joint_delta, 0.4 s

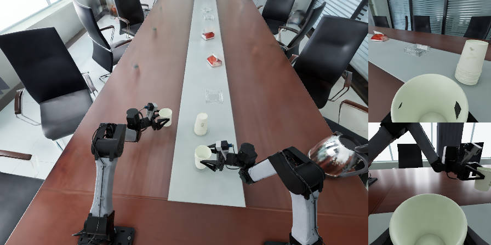R joints 29 124 49 74 -56 -1, 332 -7 107, 9 100 -2, 100 -9 -2, 70. L joints 0 143 86 54 57 2, 579 211 85, 54 -84 -4, -84 -54 1, 67. Camera -94 65 810, 66 4 -75, 8 -100 2

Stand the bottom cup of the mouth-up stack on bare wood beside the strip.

R500504500504500502498 L512541558476482506498
